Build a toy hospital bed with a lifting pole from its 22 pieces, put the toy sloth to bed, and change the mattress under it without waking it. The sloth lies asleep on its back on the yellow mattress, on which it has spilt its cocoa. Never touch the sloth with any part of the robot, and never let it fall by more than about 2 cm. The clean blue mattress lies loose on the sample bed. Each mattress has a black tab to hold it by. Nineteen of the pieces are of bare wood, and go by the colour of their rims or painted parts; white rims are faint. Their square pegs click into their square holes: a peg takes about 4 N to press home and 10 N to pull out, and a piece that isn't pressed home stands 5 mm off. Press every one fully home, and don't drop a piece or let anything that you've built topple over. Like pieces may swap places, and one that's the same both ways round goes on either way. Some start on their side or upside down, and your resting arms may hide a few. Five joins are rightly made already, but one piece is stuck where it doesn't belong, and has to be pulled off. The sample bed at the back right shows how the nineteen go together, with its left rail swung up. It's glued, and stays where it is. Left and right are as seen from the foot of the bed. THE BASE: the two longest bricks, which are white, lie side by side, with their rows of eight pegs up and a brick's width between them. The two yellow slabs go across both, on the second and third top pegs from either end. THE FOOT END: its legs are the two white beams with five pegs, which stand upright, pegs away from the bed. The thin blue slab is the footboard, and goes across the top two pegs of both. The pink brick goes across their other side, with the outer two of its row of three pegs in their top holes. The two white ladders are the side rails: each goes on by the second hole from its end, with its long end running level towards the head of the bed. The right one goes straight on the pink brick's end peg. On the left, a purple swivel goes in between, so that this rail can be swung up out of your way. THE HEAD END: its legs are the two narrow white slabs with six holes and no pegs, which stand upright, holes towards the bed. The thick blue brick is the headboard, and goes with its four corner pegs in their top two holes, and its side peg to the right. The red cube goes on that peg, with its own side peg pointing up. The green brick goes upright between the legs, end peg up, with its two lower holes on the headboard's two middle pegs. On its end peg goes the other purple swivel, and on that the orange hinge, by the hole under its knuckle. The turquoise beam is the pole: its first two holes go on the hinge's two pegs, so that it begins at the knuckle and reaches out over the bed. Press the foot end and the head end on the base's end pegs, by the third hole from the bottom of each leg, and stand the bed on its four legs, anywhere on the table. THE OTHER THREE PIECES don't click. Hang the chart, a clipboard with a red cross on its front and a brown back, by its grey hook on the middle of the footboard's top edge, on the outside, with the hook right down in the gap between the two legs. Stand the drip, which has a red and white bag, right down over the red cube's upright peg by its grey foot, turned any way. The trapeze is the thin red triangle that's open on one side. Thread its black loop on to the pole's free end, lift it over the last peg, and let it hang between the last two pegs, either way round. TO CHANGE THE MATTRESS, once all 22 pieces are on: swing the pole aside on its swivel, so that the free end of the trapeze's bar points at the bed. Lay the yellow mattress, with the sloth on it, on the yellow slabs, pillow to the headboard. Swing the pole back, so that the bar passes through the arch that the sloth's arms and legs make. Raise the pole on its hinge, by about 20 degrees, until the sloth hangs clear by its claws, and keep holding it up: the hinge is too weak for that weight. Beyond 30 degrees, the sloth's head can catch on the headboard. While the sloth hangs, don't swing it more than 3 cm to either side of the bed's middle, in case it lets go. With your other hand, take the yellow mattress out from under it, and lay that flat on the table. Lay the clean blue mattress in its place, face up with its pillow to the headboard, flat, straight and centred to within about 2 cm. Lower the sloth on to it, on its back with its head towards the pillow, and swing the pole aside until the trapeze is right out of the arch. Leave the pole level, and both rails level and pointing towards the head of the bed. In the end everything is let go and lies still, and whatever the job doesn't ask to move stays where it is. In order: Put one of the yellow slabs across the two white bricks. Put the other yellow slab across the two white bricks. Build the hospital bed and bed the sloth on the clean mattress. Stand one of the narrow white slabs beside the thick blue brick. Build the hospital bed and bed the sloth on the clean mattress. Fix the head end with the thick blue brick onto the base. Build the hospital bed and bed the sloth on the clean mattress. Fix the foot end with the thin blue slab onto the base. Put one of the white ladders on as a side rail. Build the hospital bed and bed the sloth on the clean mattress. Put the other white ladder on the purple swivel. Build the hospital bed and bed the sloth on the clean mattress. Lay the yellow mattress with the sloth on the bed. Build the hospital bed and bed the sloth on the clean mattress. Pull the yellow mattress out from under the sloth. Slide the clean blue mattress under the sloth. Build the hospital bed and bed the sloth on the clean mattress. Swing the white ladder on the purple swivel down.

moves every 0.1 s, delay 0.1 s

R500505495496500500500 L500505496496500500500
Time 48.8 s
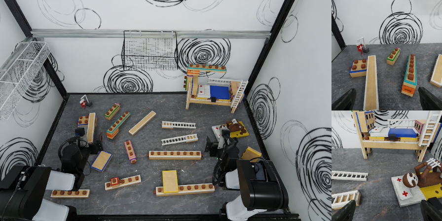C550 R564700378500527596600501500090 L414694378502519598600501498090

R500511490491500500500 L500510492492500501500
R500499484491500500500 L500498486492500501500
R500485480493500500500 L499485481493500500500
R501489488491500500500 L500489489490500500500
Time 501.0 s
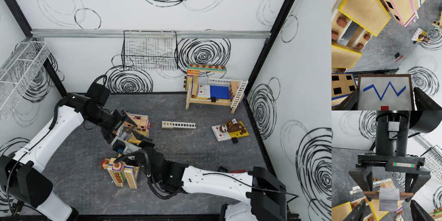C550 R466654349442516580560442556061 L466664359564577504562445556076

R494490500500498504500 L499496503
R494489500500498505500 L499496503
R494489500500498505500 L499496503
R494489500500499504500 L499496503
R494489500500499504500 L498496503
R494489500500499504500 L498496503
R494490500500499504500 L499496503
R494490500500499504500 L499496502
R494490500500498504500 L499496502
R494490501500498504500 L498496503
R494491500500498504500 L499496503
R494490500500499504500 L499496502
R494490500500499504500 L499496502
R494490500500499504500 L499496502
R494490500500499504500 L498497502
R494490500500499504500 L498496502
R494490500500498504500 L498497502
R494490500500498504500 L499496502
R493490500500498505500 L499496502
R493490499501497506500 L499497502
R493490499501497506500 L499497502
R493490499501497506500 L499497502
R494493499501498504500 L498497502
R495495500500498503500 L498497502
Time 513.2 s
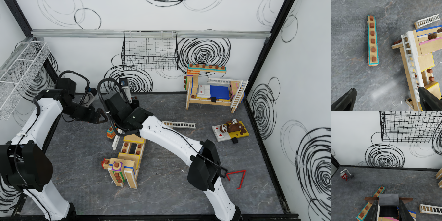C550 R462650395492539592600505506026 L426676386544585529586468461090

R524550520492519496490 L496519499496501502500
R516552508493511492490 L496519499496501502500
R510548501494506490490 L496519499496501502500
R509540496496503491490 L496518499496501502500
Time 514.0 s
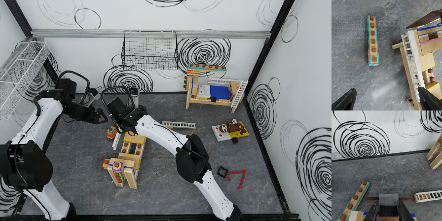C550 R468674403510550586599501487026 L426677386544585529586469460090

R506499498502502497490 L496517499496501501500
R507500497501502496490 L496517499496501501500
R508498497501502496490 L496515500496501501500
R508498497501502496490 L497513500496500501500
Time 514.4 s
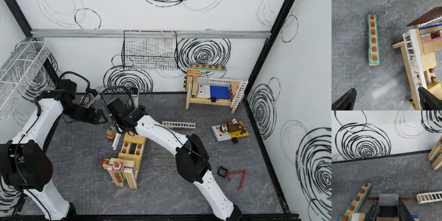C550 R468674403510549587599503487026 L426678386544585528586469461090

R508498497501502496490 L497513500497500501500
R508499497501502495490 L497511499497500501500
R508499497501502495490 L497511499497500501500
R507498497501502496490 L497511499497500501500
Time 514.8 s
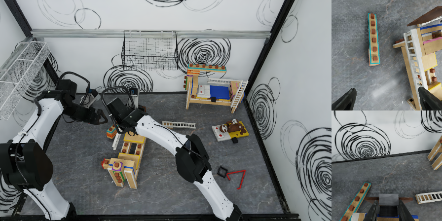C550 R468674403510549587599502487026 L426678386544585528586468461090

R507498497501502496490 L497511499497500501500
R506498497501502496490 L497511499497500501500
R506498497501502496490 L498510499497501501500
R506498497501502496490 L498508500
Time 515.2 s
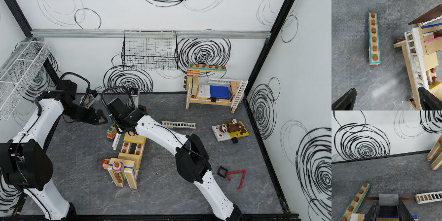C550 R468674403511549587599502487026 L426679386544586527587468461090

R506499497500501496490 L499505500
R505499497500501497490
R505499497500501497490
R505499496500501497490
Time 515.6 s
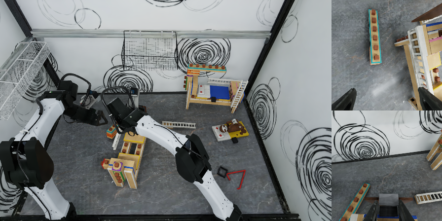C550 R468673403511548587599502486026 L425681386543586526586468461090

R505499496500501497490
R505499497500501497490
R505499497500501497490
R505499497500501497490
R505499496500501497490
R505498497500501497490
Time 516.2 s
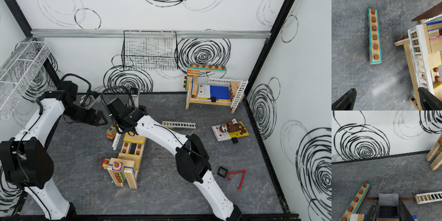C550 R468673403511548587599502486026 L425681386543587525586468461090

R505499497500501497490
R505499497500501497490
R504502494501501497490
R502505493502502498490
R502504493502502498490
R500498493
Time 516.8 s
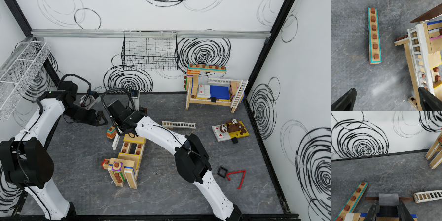C550 R469677402512549586599500486026 L425681385543587525586468461090

R501497493
R502498494502501499490
R503497493
R502494492
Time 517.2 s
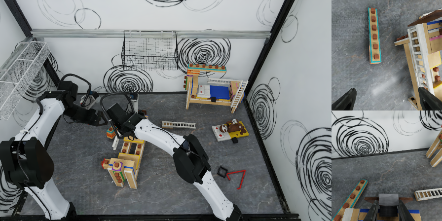C550 R468679401513548587599499486026 L425681385543587525586468461090

R503495492
R502496492
R502496493
R502496493
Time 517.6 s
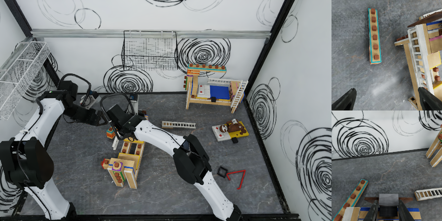C550 R468679401513547587599500485026 L425681386543587525586468461090

R502497493
R502496494
R502496494
R502496494
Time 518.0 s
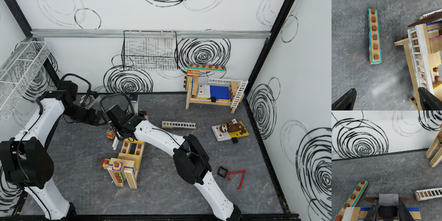C550 R468679401513547587599500485026 L425681386543587525586468461090

R502496493
R502497493
R502496494
R503496496
R503497496
R503497496
R503496496
R503496497
R503497496
R503496496
R503496496
R503496496
R503496497
R503497497
R503497497
R503496497
R503497497
R503497497
R503497497
R503497495499501499490
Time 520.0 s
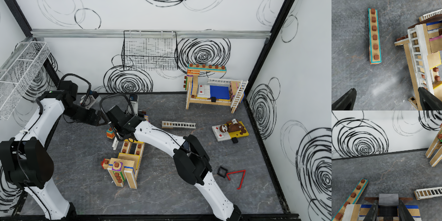C550 R468679400513547587599500485026 L425681386543587525586468461090

R503497493498501499490
R502496492
R501496493
R500497495
